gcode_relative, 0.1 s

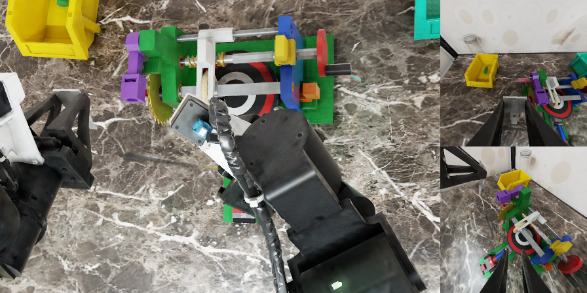R 351 -30 177, 46 68 -58, 83 -56 0, 22. L 378 154 212, 86 -3 -50, -4 -100 0, 33. Camera 299 -189 692, 7 32 -95, 3 -95 -32

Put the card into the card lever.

T1 G91 G1 X0.0 Y0.0 Z0.0 A0.0 B0.0 C0.0 S22.1
T2 G91 G1 X2.4 Y-7.0 Z1.3 A0.0 B-1.5 C-0.3 S0.0
